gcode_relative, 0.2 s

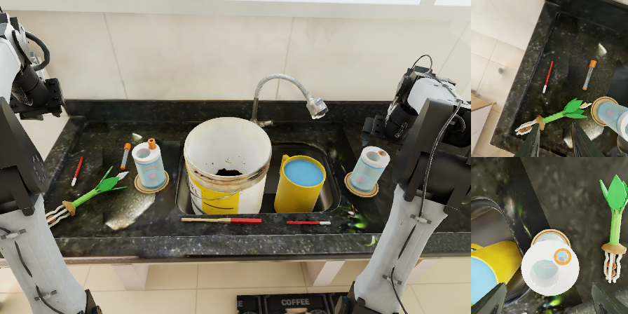R 441 -441 168, 30 -13 -94, -43 -90 -1, 88. L 452 408 267, 42 17 -89, 36 -93 0, 34. Camera -120 6 702, 70 -6 -71, -4 -100 4

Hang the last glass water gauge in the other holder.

T1 G91 G1 X0.0 Y-0.1 Z-1.5 A0.0 B0.2 C0.0 S88.1
T2 G91 G1 X13.9 Y-12.7 Z-19.0 A-0.5 B1.6 C-2.7 S33.9
